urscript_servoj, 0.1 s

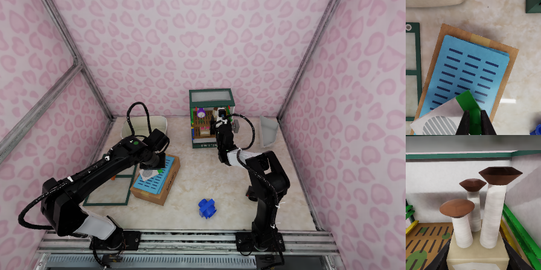R joints 23 107 61 47 19 0, 522 -139 229, 100 8 0, 8 -100 -1, 54. L joints -36 84 75 -64 -12 -37, 276 145 167, 34 1 -94, 5 -100 1, 14. Camera -145 -62 880, 64 0 -77, 1 -100 0
servoj([0.4057, 1.8683, 1.0598, 0.8178, 0.3323, 0.0068]) # right
rq_move(107) # right
servoj([-0.6370, 1.4741, 1.3151, -1.1146, -0.2074, -0.6495]) # left
rq_move(216) # left

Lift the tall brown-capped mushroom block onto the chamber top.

servoj([0.4490, 1.7683, 0.9015, 0.8617, 0.3670, 0.0020]) # right
rq_move(219) # right
servoj([-0.6214, 1.4159, 1.2663, -1.0715, -0.1667, -0.4971]) # left
rq_move(255) # left
